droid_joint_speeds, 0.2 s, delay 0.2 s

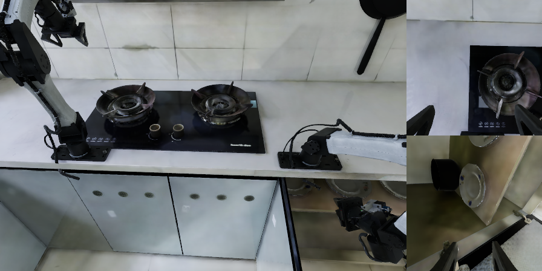R joints -143 149 58 -47 -21 -80, -67 -526 222, 77 13 -62, -58 -23 -78, 40. L joints 14 76 98 -85 7 11, 267 447 674, 47 -1 -88, 2 -100 2, 94. Camera -583 -101 997, 75 7 -66, 7 -100 -3

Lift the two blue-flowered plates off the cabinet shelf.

[0.06, 1.05, 0.14, 0.71, -0.27, 0.24, 0.57, 0.00, 0.00, 0.00, 0.00, 0.00, 0.00, 0.00]
